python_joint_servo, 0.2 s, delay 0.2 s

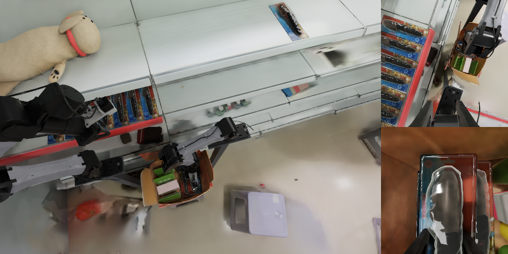R joints 97 196 70 44 -25 -76, -98 -105 -402, -43 7 -90, 12 99 3, 40. L joints -69 49 75 -90 1 1, 55 162 271, 15 -40 -90, -94 -34 0, 30. Camera -233 -52 816, 37 -10 -92, -27 -96 0
right.servo_j([1.694, 3.423, 1.225, 0.772, -0.436, -1.323])
right.gripper.move(0.040)
left.servo_j([-1.201, 0.854, 1.314, -1.574, 0.020, 0.026])
left.gripper.move(0.030)

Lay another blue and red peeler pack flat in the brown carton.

right.servo_j([1.707, 3.386, 1.180, 0.711, -0.413, -1.296])
right.gripper.move(0.000)
